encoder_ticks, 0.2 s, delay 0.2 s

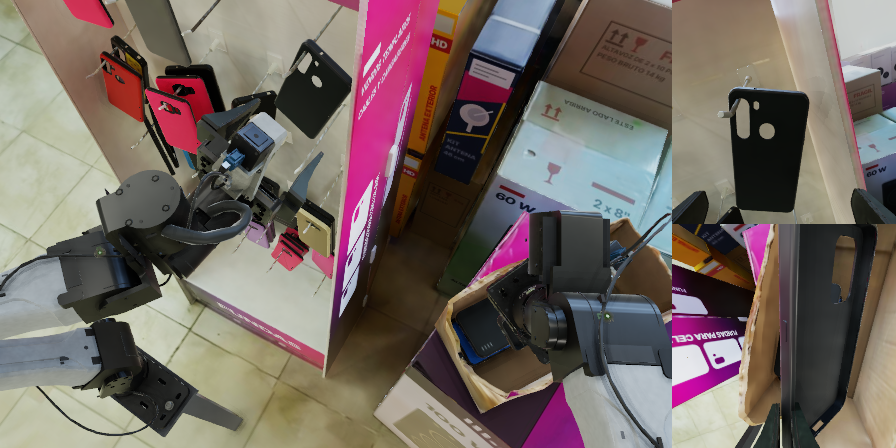R joints 31 97 92 -63 8 52, 349 -130 192, 39 7 -92, -35 -91 -22, 9. L joints -33 51 41 11 -28 19, 320 200 339, 100 -7 1, -6 -95 -32, 91. Camera 65 -33 809, 37 24 -90, 54 -84 0
2398,3151,3093,1333,2135,2640,9,1677,2630,2511,2175,1724,2261,91

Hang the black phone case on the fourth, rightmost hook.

2444,2972,2912,1536,2121,2506,6,1680,2539,2500,2055,1869,2212,92
